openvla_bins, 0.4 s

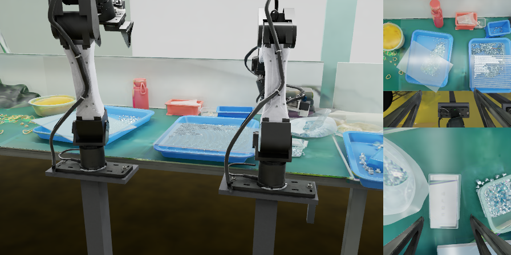R 296 20 1209, 33 92 19, -36 31 -88, 82. L -243 -264 1137, 10 70 71, 97 8 -22, 92. Camera 418, 0 -95 -30

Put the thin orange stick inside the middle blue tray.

129 132 135 128 128 128 228 128 128 128 128 128 128 255
